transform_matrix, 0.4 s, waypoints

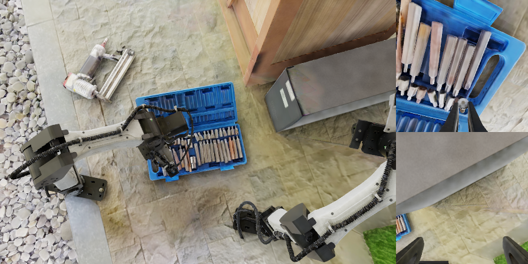R 268 -474 331, 50 0 -87, -1 -100 0, 94. L 163 68 58, -6 -2 -100, -69 72 3, 11. Camera 13 -91 1136, 21 4 -98, 20 -98 0
right matrix: 0.869 -0.007 0.495 0.268 -0.005 -1.000 -0.005 -0.474 0.495 0.002 -0.869 0.331; gripper: 0.094
left matrix: -0.718 -0.693 -0.064 0.163 -0.693 0.720 -0.018 0.068 0.059 0.031 -0.998 0.058; gripper: 0.011

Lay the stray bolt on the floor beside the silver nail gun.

right matrix: 0.869 -0.006 0.496 0.268 -0.005 -1.000 -0.004 -0.474 0.496 0.001 -0.869 0.331
left matrix: -0.262 -0.964 -0.032 0.169 -0.954 0.264 -0.144 0.206 0.148 -0.008 -0.989 0.043; gripper: 0.009
